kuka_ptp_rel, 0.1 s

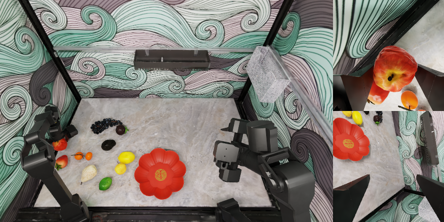R joints 16 51 94 -84 -5 -68, 164 -242 381, 70 29 -65, 71 -19 68, 86. L joints 26 114 87 -55 -15 -18, 345 519 65, 0 29 -96, 70 -68 -21, 60. Camera -128 -56 894, 65 0 -76, -1 -100 0

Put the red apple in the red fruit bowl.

R: GRIP(85.5)
L: PTP_REL {A1 -0.01, A2 -0.10, A3 0.70, A4 -0.84, A5 0.00, A6 -0.01}
L: GRIP(19.2)
